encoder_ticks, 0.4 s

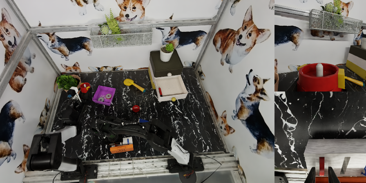R joints 68 127 107 -71 -4 65, 136 98 57, -9 0 -100, 8 -100 -1, 21. L joints 0 86 28 70 18 -10, 411 251 246, 93 -32 19, -34 -93 12, 56. Camera -110 -26 954, 56 -3 -83, -6 -100 -1
2823,3491,3268,1236,2000,2784,21,2045,3031,2365,2845,2257,1930,56

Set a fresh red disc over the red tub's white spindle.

2823,3491,3267,1238,2000,2784,0,2045,3031,2365,2845,2257,1930,43
